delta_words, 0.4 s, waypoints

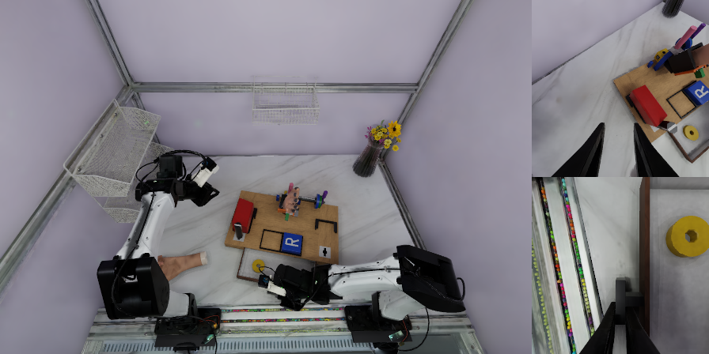R 56 867 195, -44 90 9, 19 0 98, 10. L -181 665 485, 48 70 53, 75 -1 -66, 38. Camera 883, 1 77 63, 100 -1 0

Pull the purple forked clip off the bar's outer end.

R left 1 tipaway 1 cw 1 tipleft 1 open 12 L close 1
